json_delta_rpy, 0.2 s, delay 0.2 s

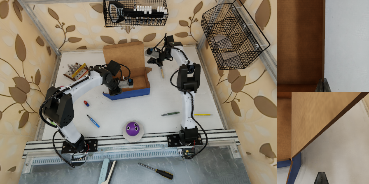R 516 -138 106, 14 77 -63, 99 -7 14, 0. L 294 60 99, 5 -32 -95, -99 -11 -2, 2. Camera -141 -33 889, 48 -2 -88, -6 -100 -1

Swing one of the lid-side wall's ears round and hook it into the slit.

{"right": {"position": {"x": -1.7, "y": 4.0, "z": 4.8}, "rotation": {"roll": 2.1, "pitch": 0.4, "yaw": 0.4}, "grip": 0.01}, "left": {"grip": 0.00}}
